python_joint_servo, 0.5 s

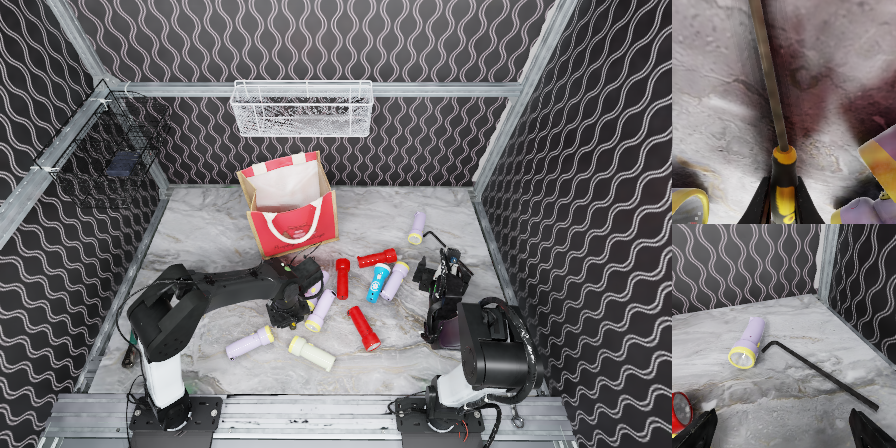R joints -3 88 12 60 11 6, 358 -359 97, 93 -24 -27, -26 -96 -4, 93. L joints -48 109 69 -50 0 -70, 223 59 16, -1 1 -100, 38 -92 -1, 17. Camera -124 -64 893, 62 0 -79, 0 -100 0
right.servo_j([-0.060, 1.537, 0.215, 1.051, 0.187, 0.099])
right.gripper.move(0.093)
left.servo_j([-0.837, 1.911, 1.208, -0.871, 0.005, -1.225])
left.gripper.move(0.017)

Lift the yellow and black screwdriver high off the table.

right.servo_j([-0.045, 1.457, 0.222, 0.946, 0.159, 0.119])
right.gripper.move(0.086)
left.servo_j([-0.836, 1.883, 1.235, -0.921, 0.006, -1.222])
left.gripper.move(0.000)
